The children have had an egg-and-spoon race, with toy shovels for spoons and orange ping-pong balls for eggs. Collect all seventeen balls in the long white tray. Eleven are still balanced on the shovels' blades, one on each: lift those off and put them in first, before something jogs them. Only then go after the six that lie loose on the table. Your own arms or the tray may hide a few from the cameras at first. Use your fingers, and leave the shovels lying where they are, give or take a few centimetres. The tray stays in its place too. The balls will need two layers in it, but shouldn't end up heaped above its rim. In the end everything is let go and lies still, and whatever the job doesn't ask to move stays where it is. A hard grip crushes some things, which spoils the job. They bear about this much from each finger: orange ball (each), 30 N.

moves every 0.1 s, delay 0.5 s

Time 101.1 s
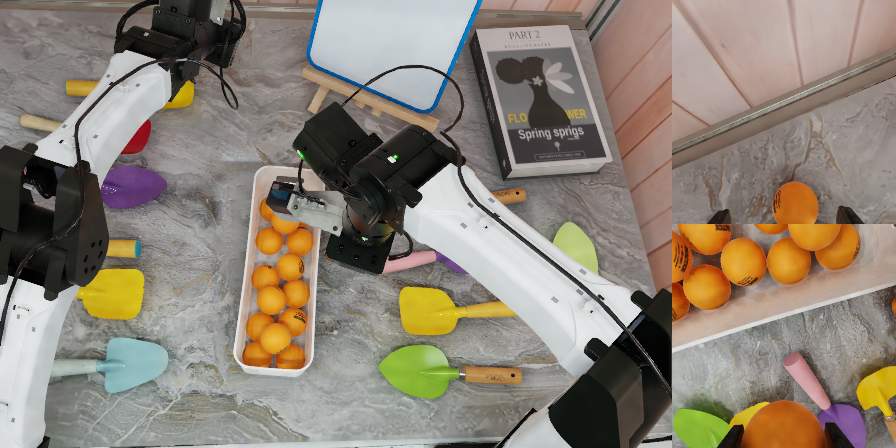C566 R517681319497599511523490597039 L473692413513561578594518470055

R500511493496495495500 L500518508501498498500
R502507493497496495500 L500518508501498498500
R502507493497496495500 L500518508501498498500
R502507493497496495500 L500518508501498498500
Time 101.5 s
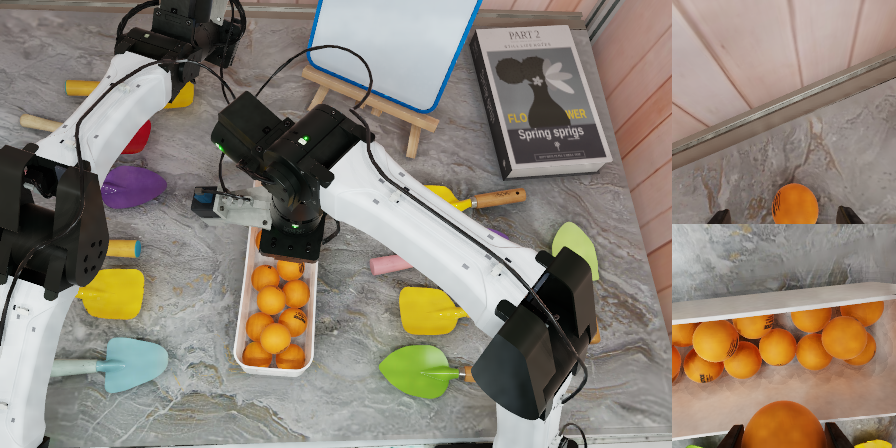C566 R503683319494600506510495599039 L473693413513561578594518471055

R502507493497496495500 L500518508501498498500
R502507493497496495500 L499516507
R502507493497496495500 L499508505
R502505494498497496500 L498498504
R503501496499498497500 L499492503
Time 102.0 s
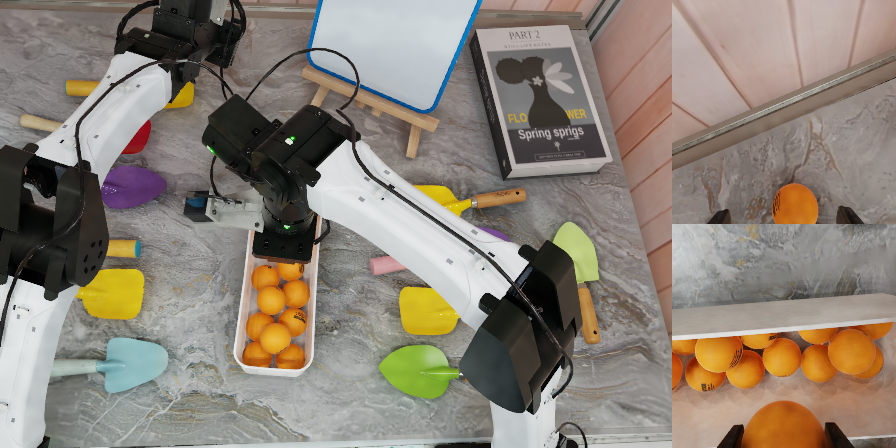C566 R501685319495600504509496600039 L473693413513561578594517471056

R503498499 L499493502
R503497500 L498495501
R502497501 L498496500
R502497501 L498496500
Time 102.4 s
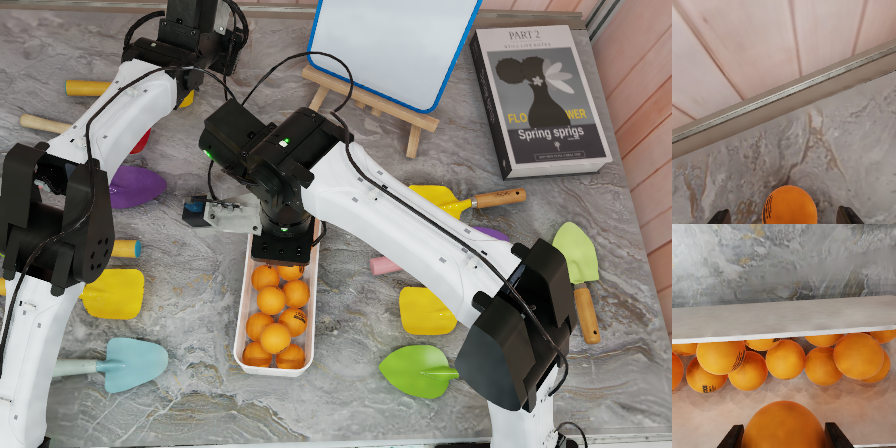C566 R501687318497600503506498600039 L473699414513562578594516471056

R502498501 L498496500
R502498500 L498497500
R502498500 L498496500
R502498501 L498496500
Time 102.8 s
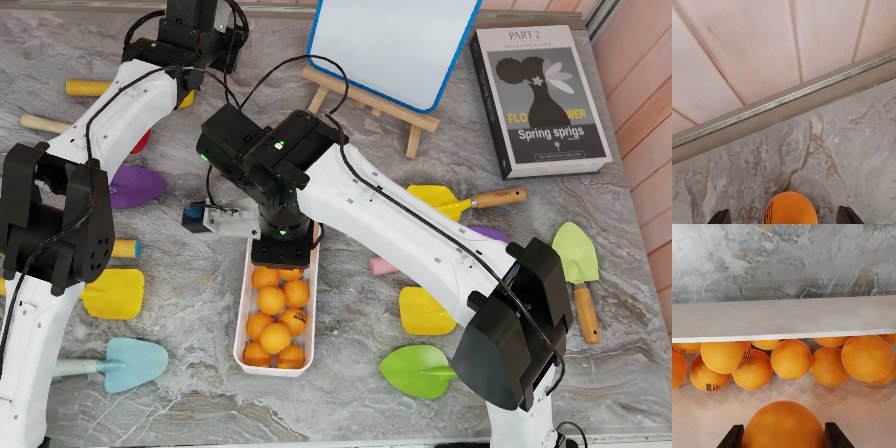C566 R501687317498600501505499600039 L474698415513560579595516472056

R502498501 L498496500
R502498501 L498496500
R502499501 L498496500
R502499500 L498496500
R502499501 L498497500
R502499501 L498497499
R502499501 L499497499
R502499501 L500497499
R502499501 L500497499
L500497499
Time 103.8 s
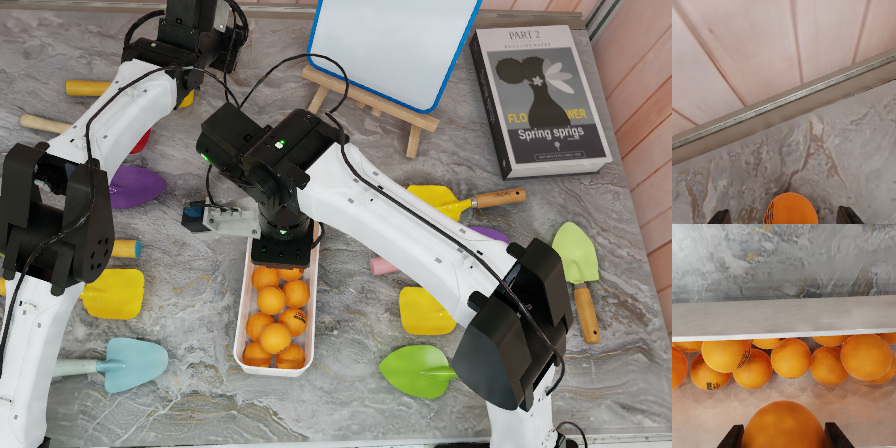C566 R501687317498600502505499600039 L473698415513560579595516472056

R501508504 L500509499
R500517508 L499522500
R499527509 L499534500
R499536510 L498543500
R498536509 L498543500
R497531510 L499539500
R497522509 L500529500
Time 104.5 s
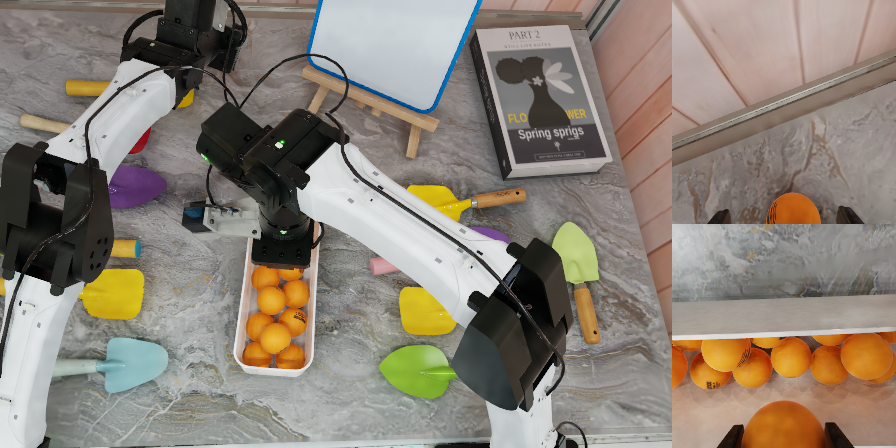C566 R501687317498600502505498600039 L473699415513560579595516472056

R498516508 L500519500
R500512507502501501511 L500515499500501500495
R501510506501501501511 L500515498499500501495
R502509505501501500508 L500515498499501501493
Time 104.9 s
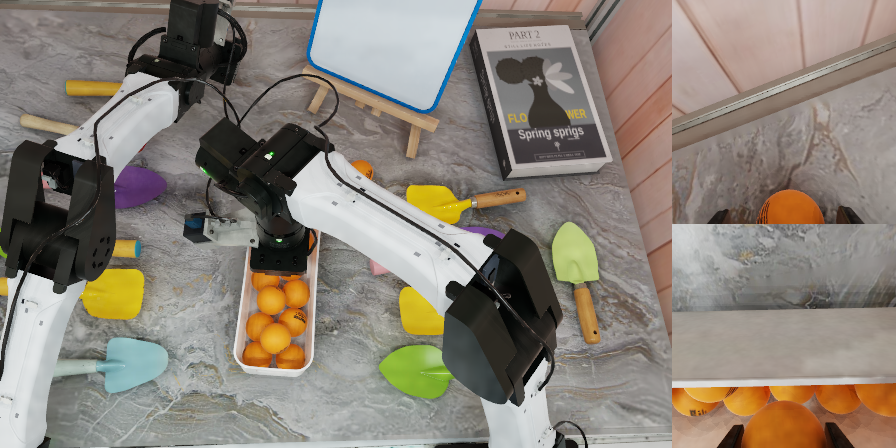C566 R501698318500600500504500600039 L472709415513560579595516473056

R503508504 L500515497498501501493
R505496502 L500515497498501501493
R507485500 L500516497498501501493
R512465503 L500516497498501501493
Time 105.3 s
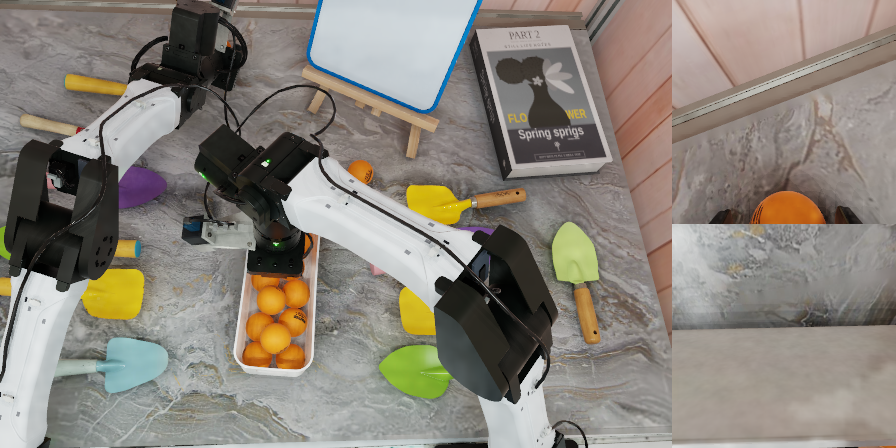C566 R499700319499600501503499600048 L472710416513559580595516473051

R517447505501503500500 L500516497498501501494
R532446520501508501500 L500504496
R547452531501512500500 L499491496
R558470542501516500505 L499469490496503504500
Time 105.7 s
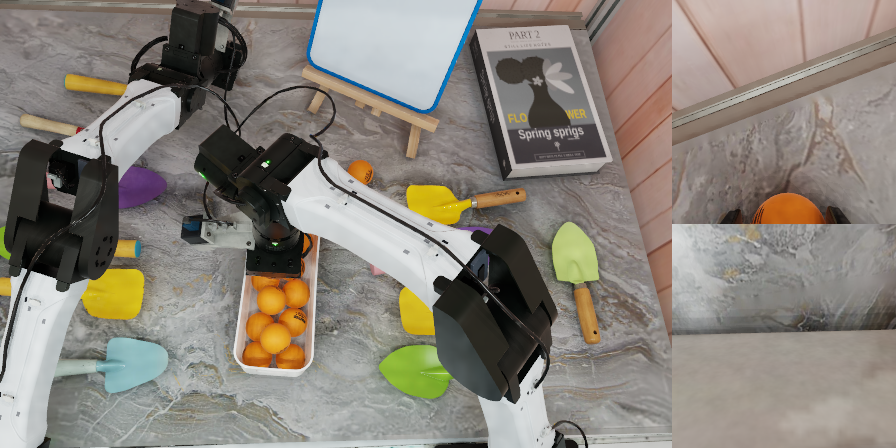C566 R499700319499600502503498600049 L473710416513558580595516473042

R559484548502518500505 L498448485494505508500
R555499549502518501506 L495433465490509513500
R549508551503518502500 L494418449490513516500
R540520550503515502500 L492425429489518519500
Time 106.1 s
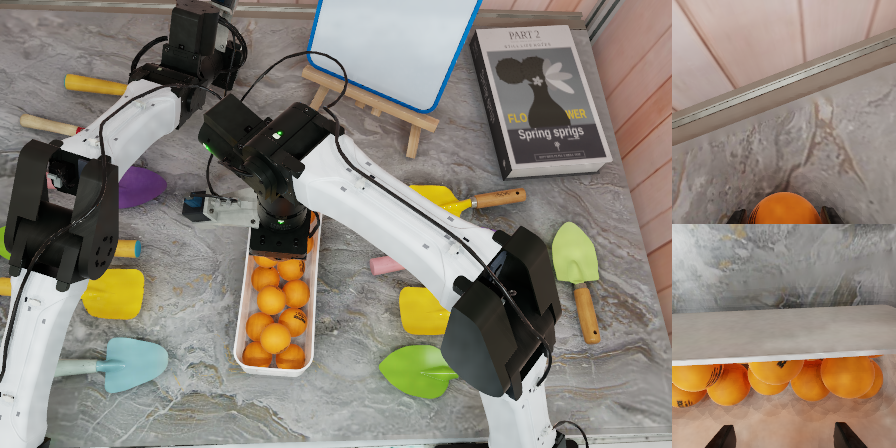C566 R502689324498600503507497600049 L473710416513558580595516473039

R533530548503513502500 L492444415487521521500
R518533537503509502500 L493475406482525524500
R508532528504507502500 L498494403479527525500
R500525518504504502500 L509501401477531525500
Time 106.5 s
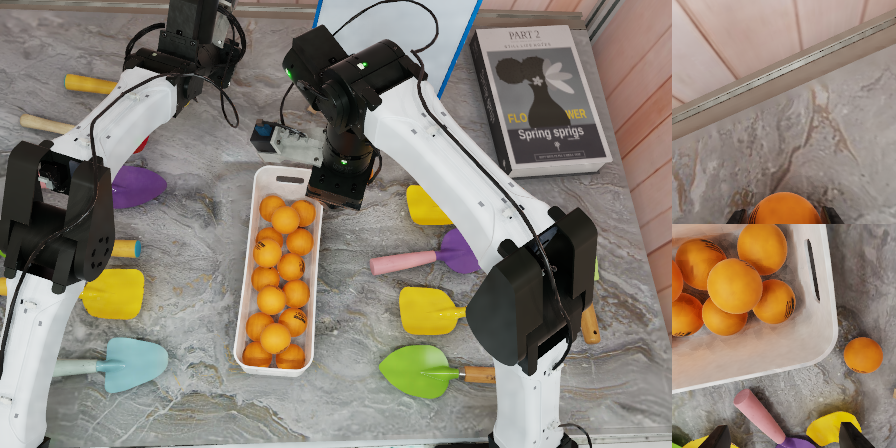C566 R523685342498600505531496595056 L471700410511567574592521467039

R498521511502502502500 L516499399477533524500
R499514508 L523493400478534522500
R500509506 L526491400477534520500
R500507503 L531491402477534518500
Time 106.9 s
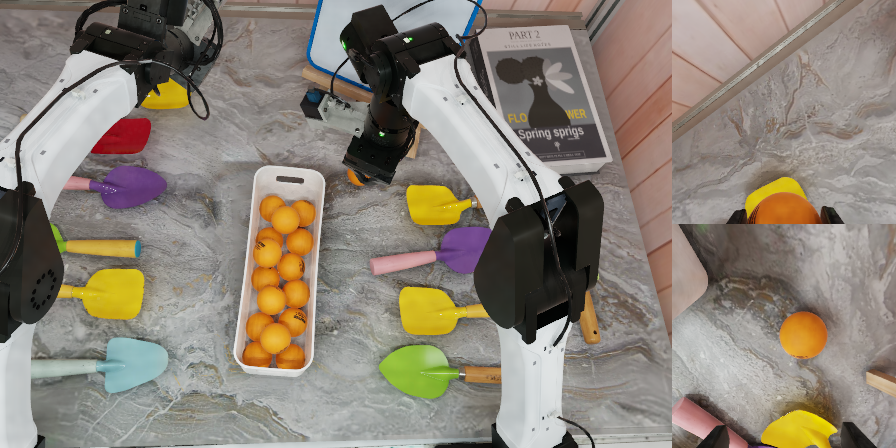C566 R533693353499600505542496591056 L466683390510575566581532451039

R501506501 L532493403477533517500
R501506501 L536490406478532513500
R502506500 L537487409480530511500
R502506501 L535489415482525509500
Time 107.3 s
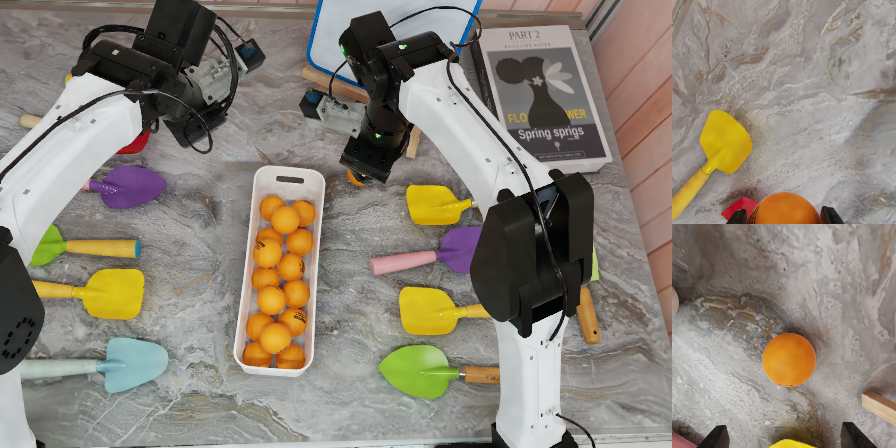C566 R532698356498600507543494590056 L473683364510588546555534424039

R501506500 L532493420483522508500
R501506500 L523504434485516507500
R501506500 L517512446487511507500
R502506501 L506517464489506506500
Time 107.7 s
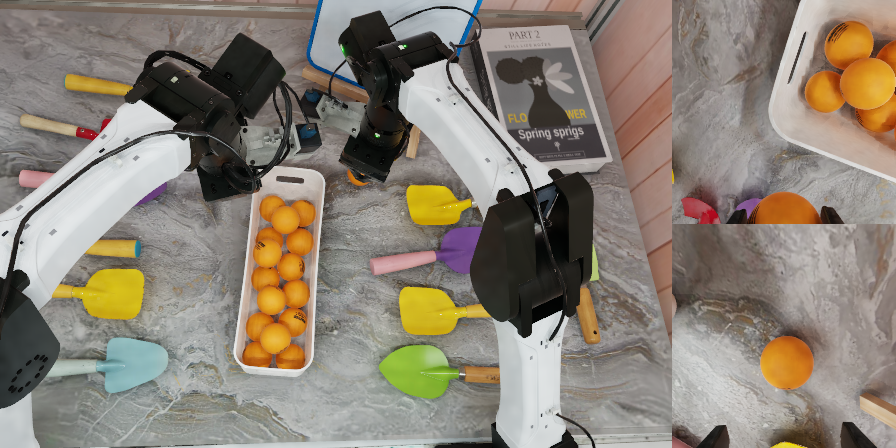C566 R532698357498600508543494590056 L490682337508597523519521404039

R502506501 L500519476491503505500
R502506501 L494515483493501505500
R501506500 L495510486494501504500
R501506500 L496506488495501503500
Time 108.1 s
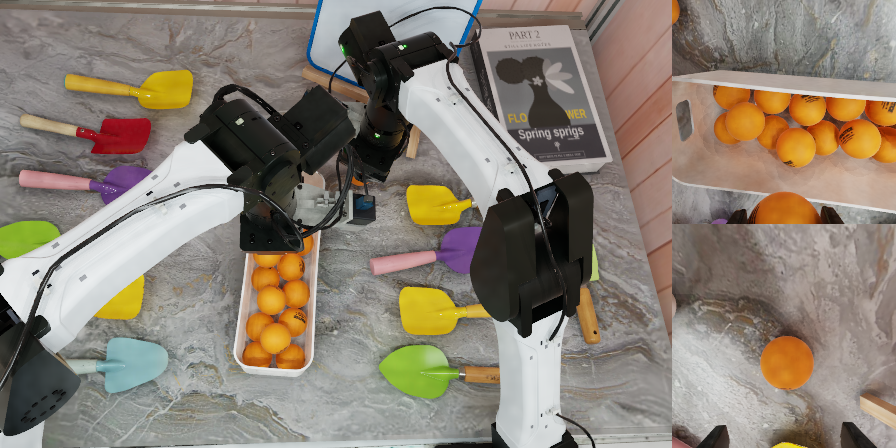C566 R532698357498600508543494590056 L501679320509599513500513401039

R500505500 L496505488496501503500
R500503501 L496505488496501503500
R500503500 L496505488496501503500
R500503500 L495505488495501503500
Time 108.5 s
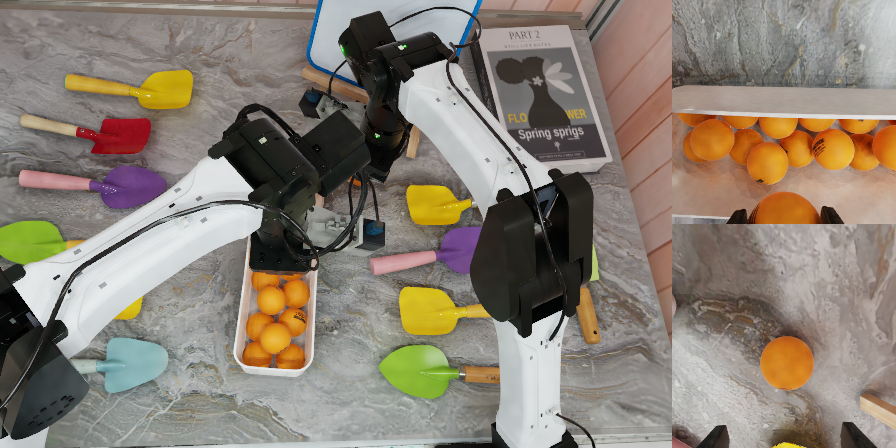C566 R532699357498600508543494590056 L503683316506599508496508400038

R500503500 L495505488495501503500
R501504500 L495505488495501503500
R501504500 L495504487495501503500
R500503500 L495505487495501503500
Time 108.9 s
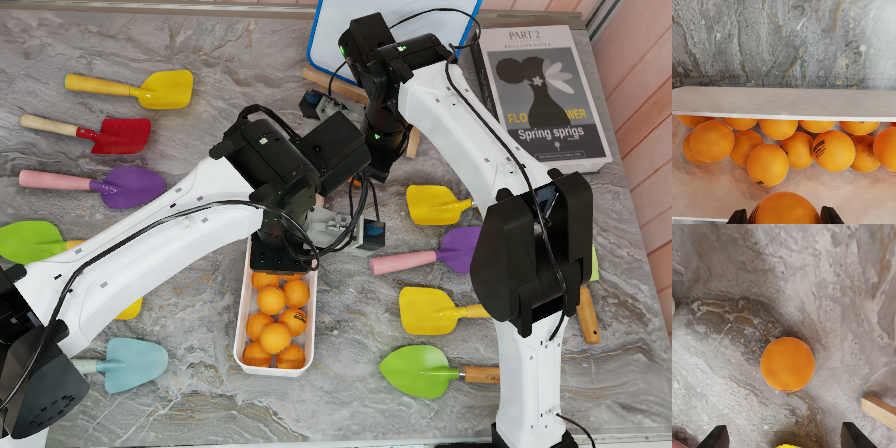C566 R532699356498600508543494590056 L503683316507599508496508400038

L495505487495501503500
L495504488495501503500
L495504488496501503500
L495504488496501503500
L495504488496501504500
L495504488495501504500
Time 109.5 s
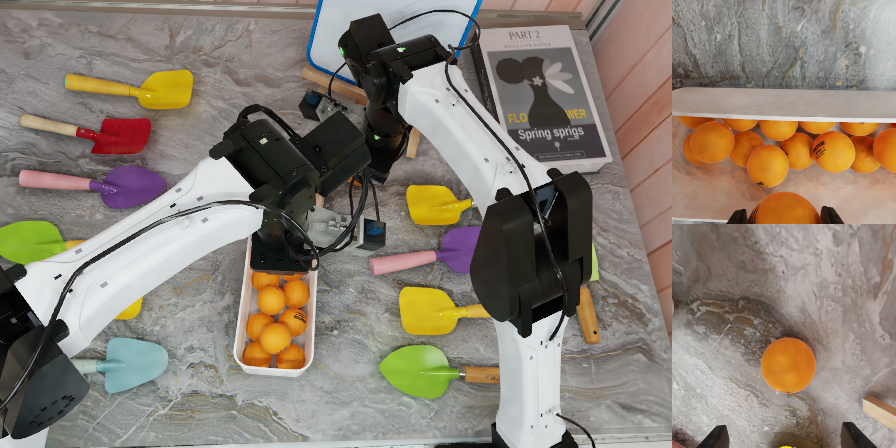C566 R532699356497600508543494590056 L503684316507599508496508400038

L495504488495501504500
L495504488496501503500
L495503488496501503500
L494502488496501503500
L494502488496501503500
L494502488496501503500
L494502488496501503500
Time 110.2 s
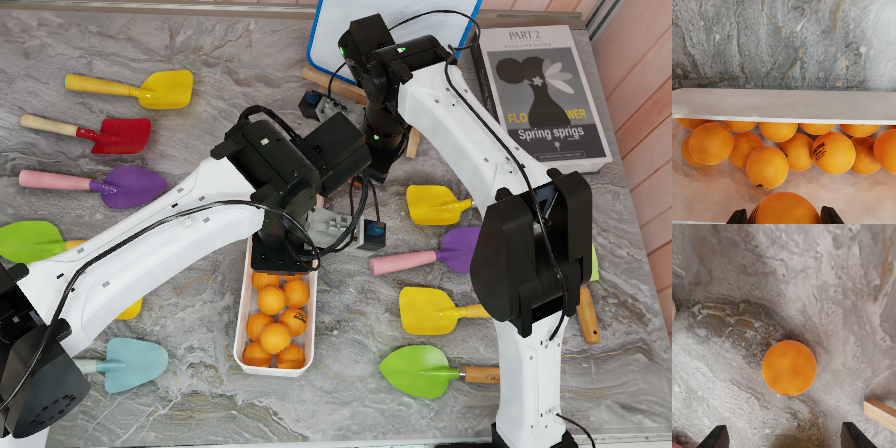C566 R531700356497600507543495590056 L503684316507599508496508400038

L494502487496501503500
R499511502 L494511487496501503500
R498523503 L493519488496501503500
R497532505 L495527490497501502500
R496535507 L500528494
R495527510 L504524497
R495519510503500501500 L506521499
R496510509504500501495 L505515499
R497506507503500501495 L503513497
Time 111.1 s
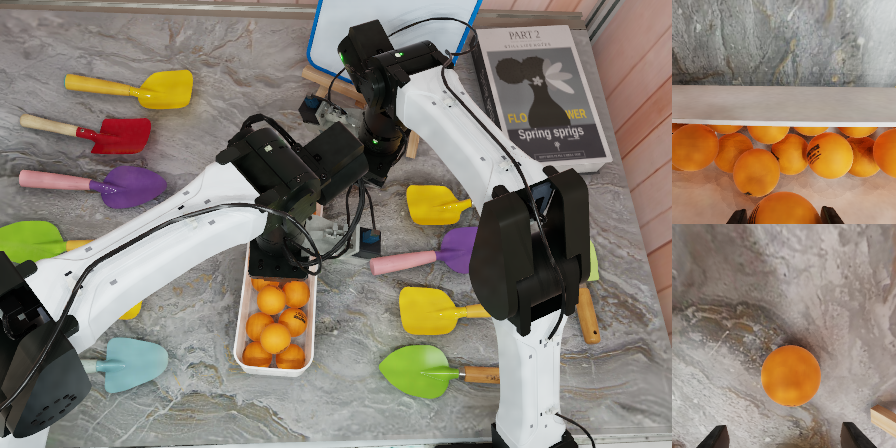C566 R532704356497600506543496590056 L502689314503600505496505400038

R498502505502500500493 L502510496498501500511
R498500504502500500493 L500510495498501501511
R499499502501500500493 L499508494497501502507
R499498502501500500493 L498507493497501502500
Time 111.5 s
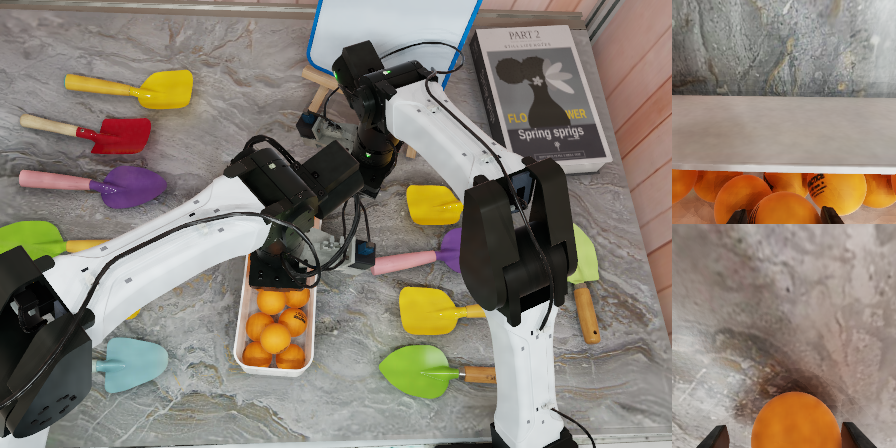C566 R531714358498600506543496590055 L502698314504600506496506400038

R499499501501500500493 L496494491497501502500
R499498501501500500493 L494481490497501502500
R500489500501500500495 L485461489497498502500
R501480498 L477442489497496501500
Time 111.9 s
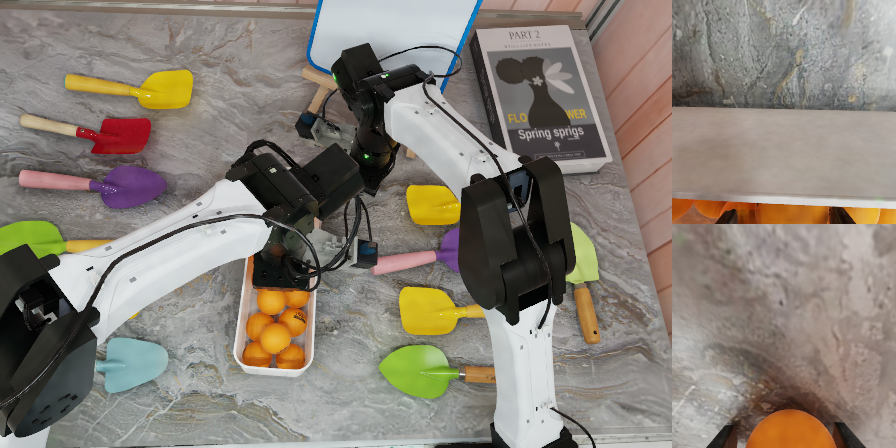C566 R531715358497600507544495590045 L503699315506600507496507400049

R502464494 L454439491498485501500
R502447492 L433441494498474501500
R500430487502497500507 L415458499498463501505
R497418482503494500500 L410477500497457502505
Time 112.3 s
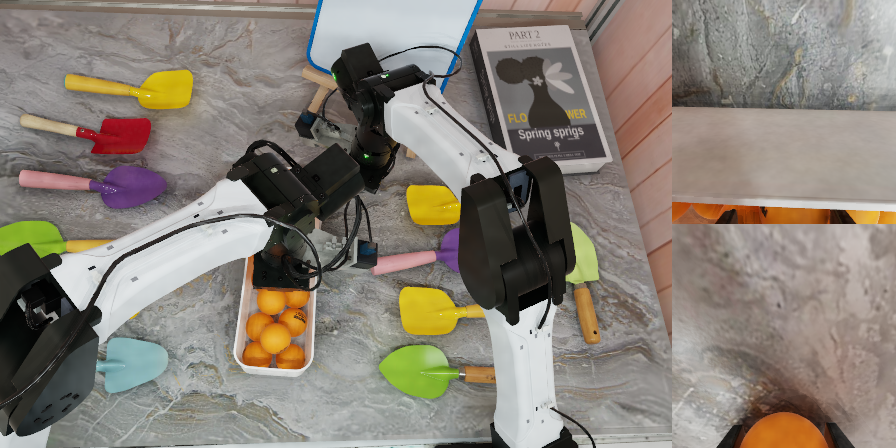C566 R531715358497600507544495590039 L503698315505600506496506400049

R493418470502492500500 L411494501496455503505
R489426459501489499500 L416500503497454502500
R482441446499486497500 L422501505499459501500
R478451441498485497500 L428499506502464500500
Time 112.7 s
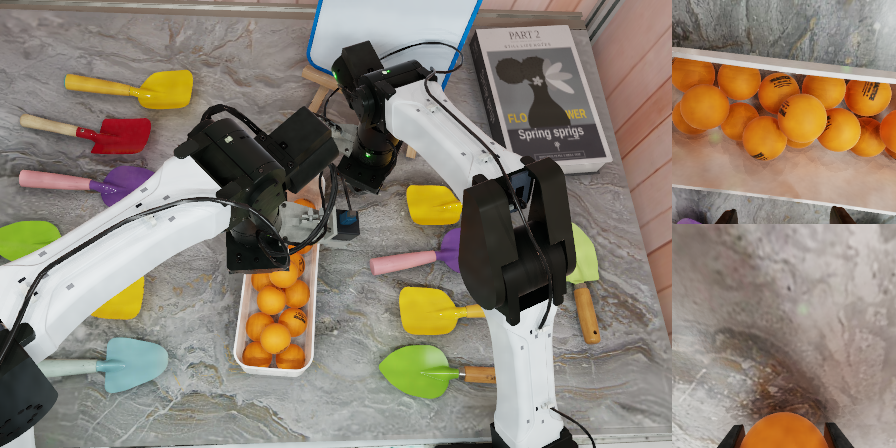C566 R531710357498600504544497590038 L489680317507599510517508402050

R476462440498485497500 L442497506503474500500
R477472438498486497500 L453496505503482500500
R477480439498486497500 L468496502502491501500
R476484440499487497500 L477497499501496501500
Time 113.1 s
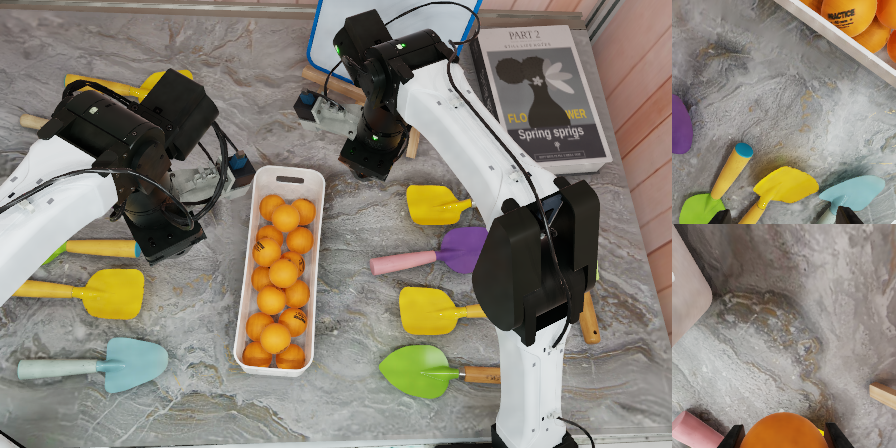C566 R529692351497600506540496592038 L464680319502600507555505417055

R475485443500489498500 L487496496
R475487443501490499500 L493495494
R476489448501492499500 L496495493
R478491452502494500500 L496495493
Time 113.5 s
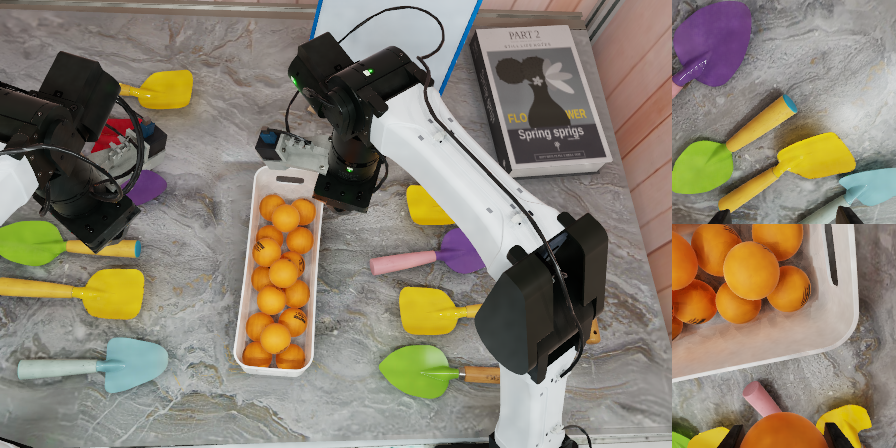C566 R519684333499600502524499597038 L446680322501600509577505437055

R482496465502497501500 L496495493
R487500474502498501500 L496495493
R492499488503500503500 L496495493
R495498495504500503500 L496495493
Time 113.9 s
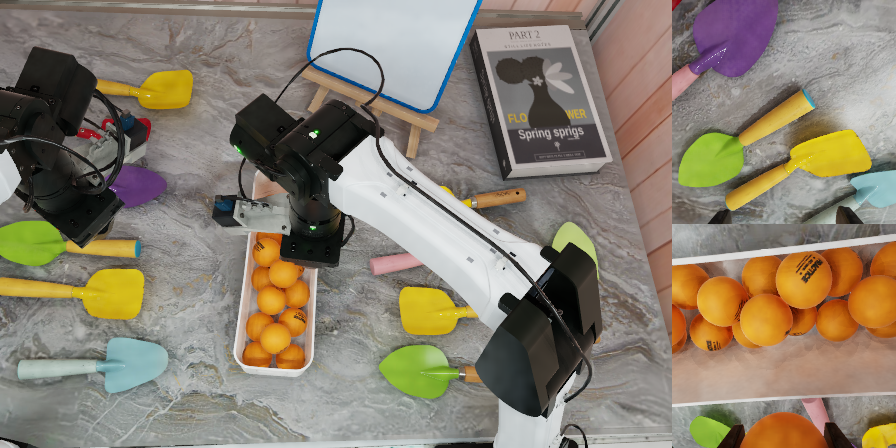C566 R510684314502600498510502600038 L442681323500600510580506440055

R497494499504500504500 L497496493
R497490499504500504500 L497498494
R498488499504499504500 L498500495
R498487499504499503500 L498502496
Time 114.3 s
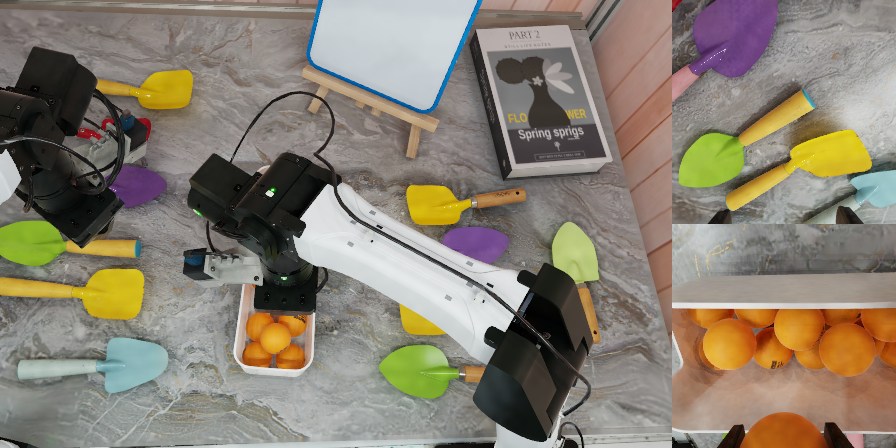C566 R504687302505600496504503600038 L442681323500600510579506440055

R499486498503499503500 L498502496
R499485498503499503500 L498502496
R499485498503499503500 L498501496
R499485498503499503500 L498502496
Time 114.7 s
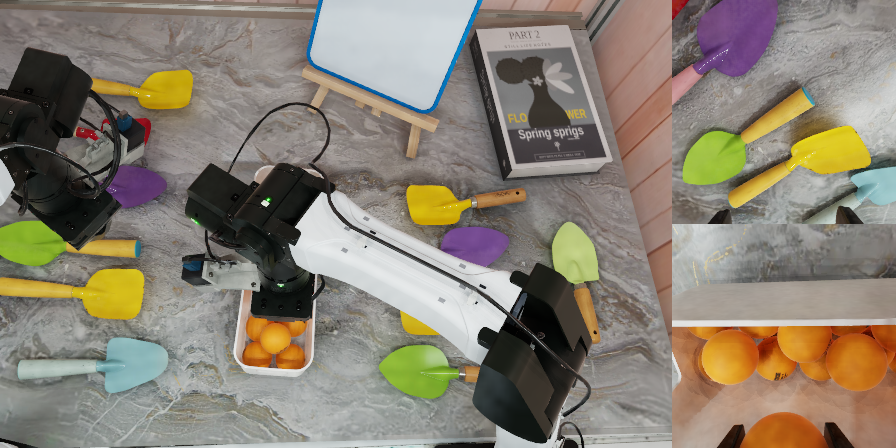C566 R503690302504600497506503600038 L442679323501599512579507439055

R499485498503499503500 L498501496
R499485498503499503500 L499501497
R499486498503499503500 L499501497
R500490499502499502500 L499501497
R500495500 L499501497
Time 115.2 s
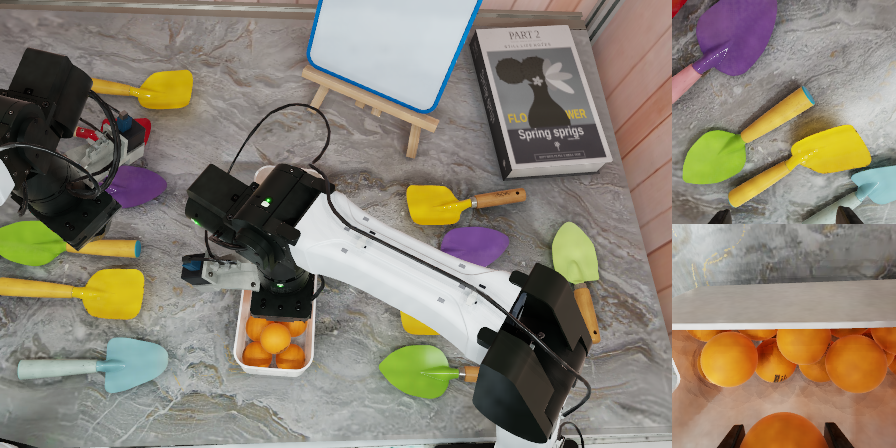C566 R503690302504600497506503600038 L442679322500599511579507439055

L499501497
L499501497
L499501498
hold
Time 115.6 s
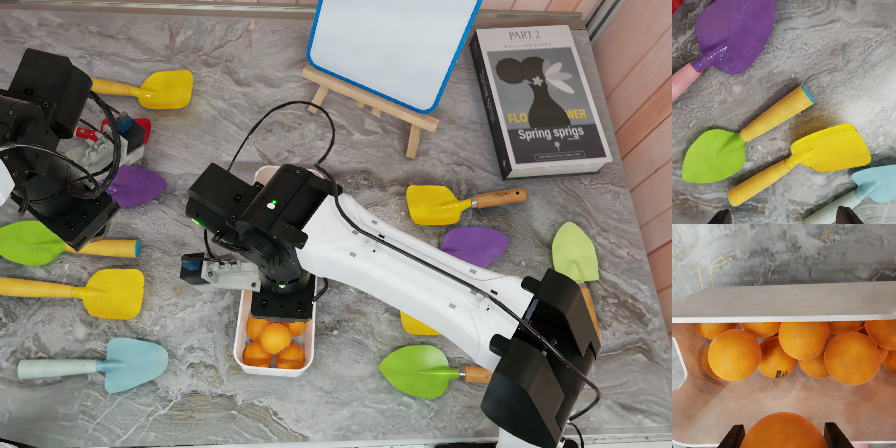C566 R503687301501600499505501600038 L442679322500599511579507439055

hold
hold
hold
hold
